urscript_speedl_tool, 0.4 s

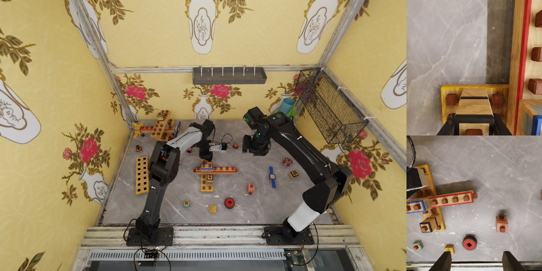R 200 637 437, -12 98 18, 98 15 -16, 47. L 23 809 525, 27 96 0, -1 0 -100, 31. Camera 882, -1 76 65, 100 2 0

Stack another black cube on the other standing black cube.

speedl(in_tool([0.000, 0.000, 0.000, 0.00, 0.00, 0.00]), a=5) # right
rq_move(119) # right
speedl(in_tool([0.043, -0.025, -0.067, 0.16, 0.19, 0.05]), a=5) # left
rq_move(121) # left
